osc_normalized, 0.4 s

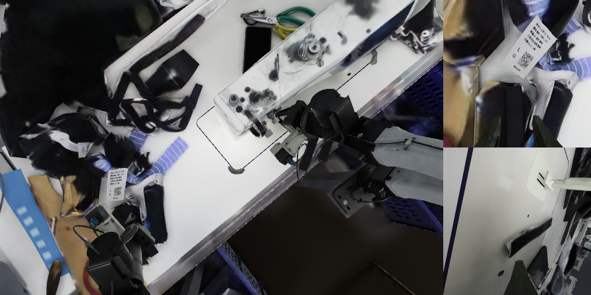R 280 -223 37, 65 31 -69, 61 32 72, 0. L 294 233 75, 59 -7 -81, -7 -100 4, 36. Camera 236 -8 773, 9 -7 -99, -61 -80 0

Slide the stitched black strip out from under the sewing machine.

[0.119, 0.041, -0.108, 0.023, -0.051, -0.012, 1.00, 0.000, 0.000, 0.000, 0.000, 0.000, 0.000, 0.21]
